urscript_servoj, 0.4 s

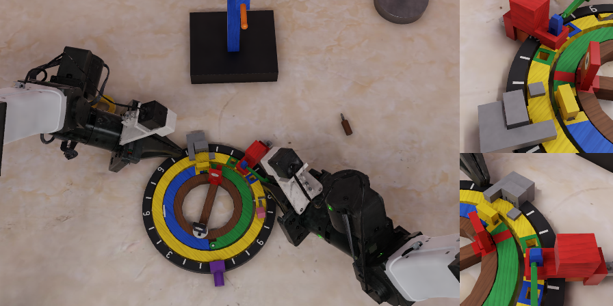R joints 38 96 18 48 -8 -5, 272 -66 49, 59 63 -50, 73 -68 1, 10. L joints -12 122 66 -24 60 79, 338 91 29, -8 -87 -49, -100 10 0, 0. Camera -6 -1 845, 39 0 -92, 0 -100 0
servoj([0.6695, 1.6842, 0.3132, 0.8386, -0.1428, -0.0933]) # right
rq_move(228) # right
servoj([-0.2016, 2.1341, 1.1522, -0.4223, 1.0534, 1.3773]) # left
rq_move(255) # left

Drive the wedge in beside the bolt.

servoj([0.6641, 1.6538, 0.3260, 0.8012, -0.1370, -0.0964]) # right
rq_move(255) # right
servoj([-0.2072, 2.1385, 1.1363, -0.4439, 1.0160, 1.3781]) # left
